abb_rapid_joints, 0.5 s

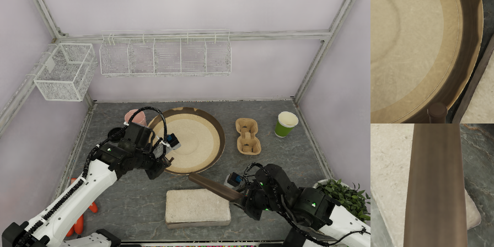R joints 47 43 40 -46 -9 -12, 140 -115 173, 32 59 -74, 89 -46 1, 31. L joints -28 69 62 -48 20 26, 249 110 212, 32 -54 -78, -86 -51 0, 9. Camera -115 37 877, 63 1 -78, -1 -100 -2
T_ROB_R: MoveAbsJ [47.2,42.7,39.8,-45.6,-9.0,-12.2], vmax, fine, tool0;
T_ROB_R: g_MoveTo 30.9;
T_ROB_L: MoveAbsJ [-27.7,68.9,61.8,-47.9,19.5,25.8], vmax, fine, tool0;
T_ROB_L: g_MoveTo 9.2;

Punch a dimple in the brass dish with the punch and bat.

T_ROB_R: MoveAbsJ [46.2,45.4,22.7,-27.9,-11.8,-15.0], vmax, fine, tool0;
T_ROB_R: g_MoveTo 0.0;
T_ROB_L: MoveAbsJ [-48.0,71.9,67.0,-59.3,3.9,13.3], vmax, fine, tool0;
T_ROB_L: g_MoveTo 0.0;
